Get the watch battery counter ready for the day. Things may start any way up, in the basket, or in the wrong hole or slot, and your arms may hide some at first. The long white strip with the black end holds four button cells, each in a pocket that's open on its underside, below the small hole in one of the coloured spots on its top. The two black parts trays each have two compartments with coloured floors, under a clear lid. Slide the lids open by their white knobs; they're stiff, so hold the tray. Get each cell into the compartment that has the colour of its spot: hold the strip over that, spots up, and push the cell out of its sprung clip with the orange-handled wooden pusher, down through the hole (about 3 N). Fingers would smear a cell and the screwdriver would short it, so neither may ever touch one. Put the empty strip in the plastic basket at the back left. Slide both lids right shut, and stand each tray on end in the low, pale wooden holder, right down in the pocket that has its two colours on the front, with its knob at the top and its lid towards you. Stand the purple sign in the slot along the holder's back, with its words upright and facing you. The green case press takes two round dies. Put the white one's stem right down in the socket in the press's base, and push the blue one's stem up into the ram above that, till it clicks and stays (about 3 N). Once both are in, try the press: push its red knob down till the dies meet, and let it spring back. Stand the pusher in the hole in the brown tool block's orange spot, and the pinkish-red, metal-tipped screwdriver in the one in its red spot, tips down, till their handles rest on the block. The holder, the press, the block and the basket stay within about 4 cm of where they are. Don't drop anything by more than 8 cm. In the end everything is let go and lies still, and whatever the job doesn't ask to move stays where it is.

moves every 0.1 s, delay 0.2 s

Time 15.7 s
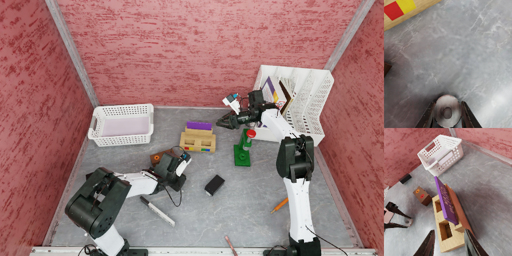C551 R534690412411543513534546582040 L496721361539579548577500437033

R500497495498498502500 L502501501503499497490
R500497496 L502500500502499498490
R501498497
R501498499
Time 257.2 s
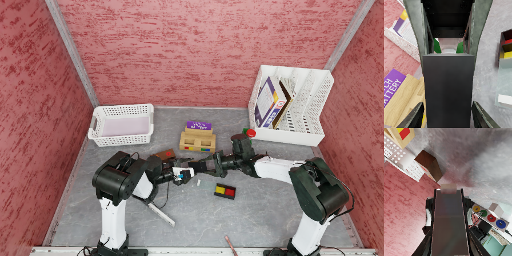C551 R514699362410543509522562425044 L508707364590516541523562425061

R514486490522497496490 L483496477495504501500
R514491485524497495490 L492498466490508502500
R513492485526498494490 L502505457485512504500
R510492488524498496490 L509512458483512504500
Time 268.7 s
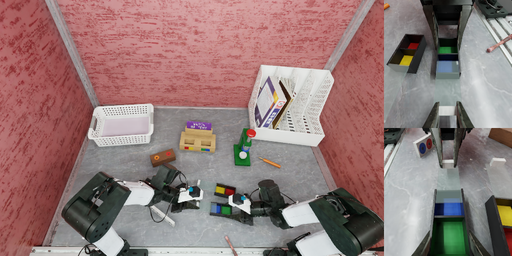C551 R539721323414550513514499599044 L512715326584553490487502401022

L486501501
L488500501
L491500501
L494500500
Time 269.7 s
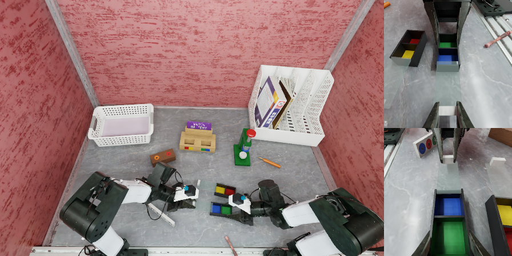C551 R539721323414550513515500599044 L508715327584552489487501401022

L498500500
hold
hold
hold
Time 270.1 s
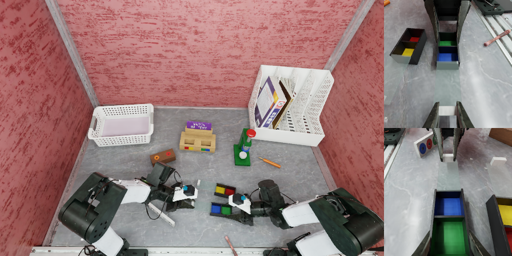C551 R539721323414550513515500599044 L507715326584553489487501401022

R500500501501500500522 L500500501502500501526
R501500501501500500522 L500500501502500501526
R501500501501500500520 L500500501501500501522
R499496501 L502498500
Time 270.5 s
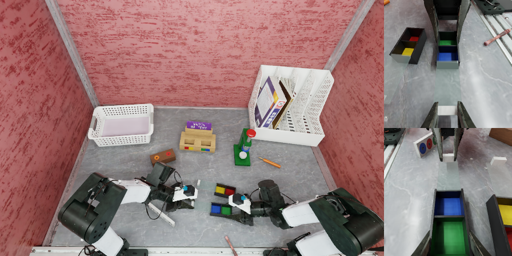C551 R539722322415551512515501599054 L506716327583554490487501401035

R497495502504499502500 L504496500
R497494503504498502500 L505494501500501496500
R507490493504499502500 L497485494500501496500
R518486483504499502500 L488477488500501496500
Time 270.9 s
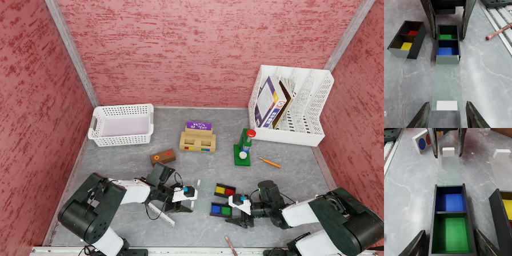C551 R539723322416552512515503599064 L506717327582557490487502401046

R519486479504498503500 L487475487500501496500
R513472491503496503500 L485472497496499498514
R507462502500495503500 L484470507492499499514
R492456514501494502500 L485471521490497500507
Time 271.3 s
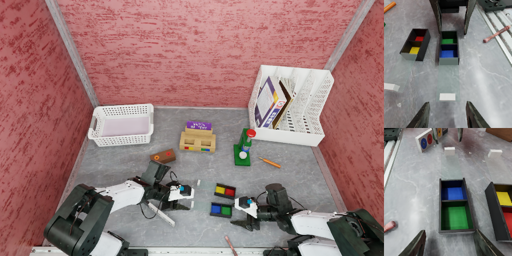C551 R545720319417553516519500598064 L502711326582557494489507401049

R479458517501494502500 L489473528491496499500
R471468514498494500500 L491484526489496499500
R476477513498496500500 L494494516488497499500
R472478516499500499500 L493493520489496498500
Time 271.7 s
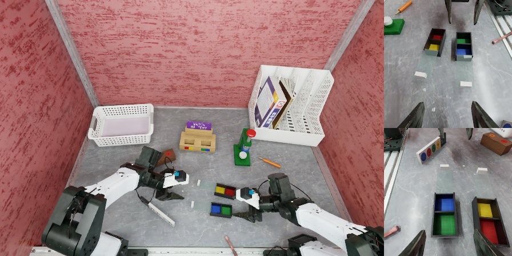C551 R543709324416553513515499599064 L497702337580560498495504400060

R465479515500502498500 L492489526490495499500
R457477515500503497500 L490487535490494499500
R469479516501505499500 L494490524492496498500
R470482516501507499500 L495493523492496499500
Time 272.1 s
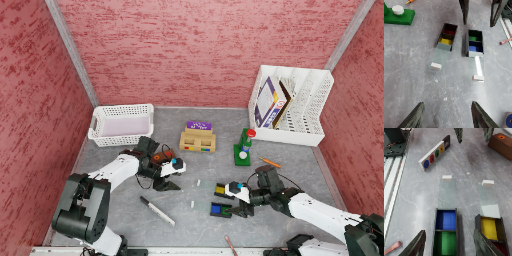C551 R534706325419558507511503599064 L493700346578562498501496400060

R468485512500508499500 L495493525490495500500
R459485509499507498500 L494490537491493501500
R464482511501507500500 L495492532492493500500
R461483513500509499500 L497496517493495499500
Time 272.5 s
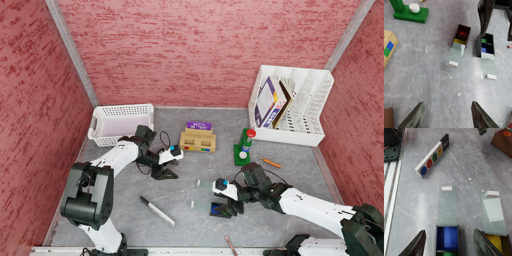C551 R525705326424564507514506599064 L490697356577564499506492400060

R458485511497511497500 L500501505492497498500
R454486509496511496500 L502502502493498497500
R453487508496512496472 L503501503495498497500
R454490507497514495472 L503500504496498497500
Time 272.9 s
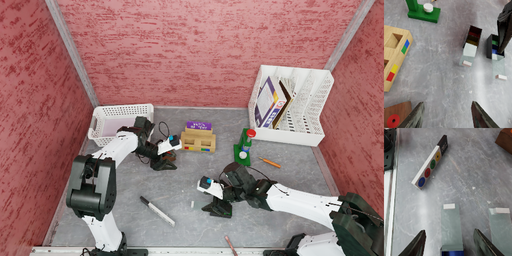C551 R514704326429570508520509598064 L489695363576566500509490401060

R456491506497513494485 L503500504497498497500
R455491505499514494500 L503500504497498497500
R454491506500515494500 L503500504497498496500
R454492504501515494500 L503500504497498496500
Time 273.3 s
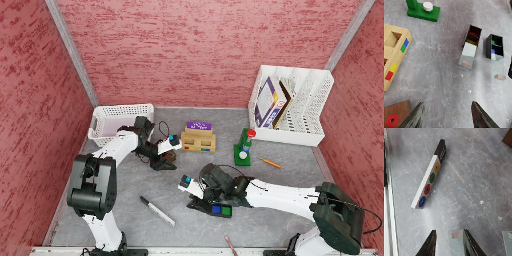C551 R501705326438578510530511595037 L489695363575566500509489401060

R453495506502515495500 L504500504497498496500
R454497508504515496500 L504500503497499496500
R456497510505515497500 L504500503497499496500
R460498507504514498500 L504500503497499496500
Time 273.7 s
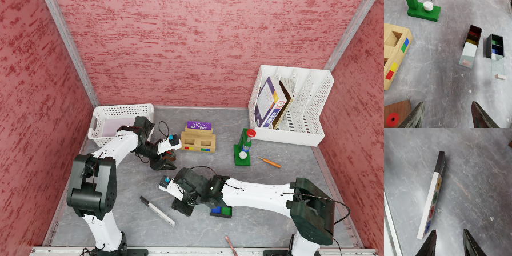C551 R486705325448584516541508591037 L488695363575566500510489401060

R465496505504513500500 L504500504497499496500
R471496503503511501500 L505500504497499496500
R475495503502509501500 L505500504498499496500
R477494503502508502500 L505500504498499496500
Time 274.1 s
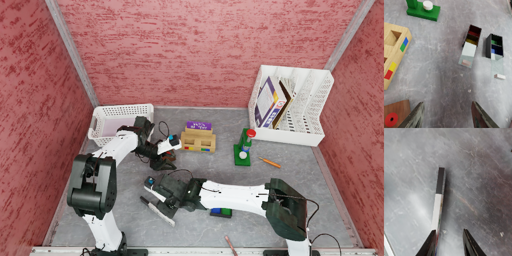C551 R475708325456587524551502586037 L488695362575566499510488401060

R478493503502507503500 L504499503498499496500
R480493502502506503500 L504499503498499496500
R481493501502505504500 L505499503498499496500
R481493502502504504500 L505500503498499496500
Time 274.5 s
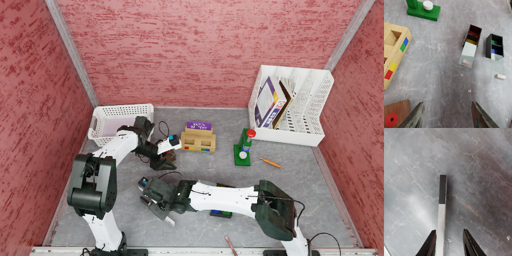C551 R471710325461588527556500583037 L488695363575566499510488401060

R481493502502504504500 L504499504498499496500
R482492502502503505500 L504500503498499496500
R484491502502502505500 L505499504498499496500
R486491501502501505500 L505499503498499496500
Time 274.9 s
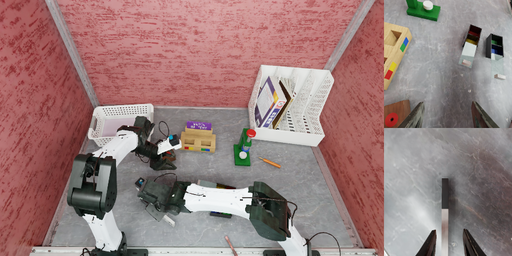C551 R469711325463589528559499581037 L488695363575566499510488401060

R485490502502501506500 L504499504498499496500
R485490502503501506500 L504499504498499496500
R485490502502501506500 L504499504498499496500
R485490502502501506500 L504499504498499496500
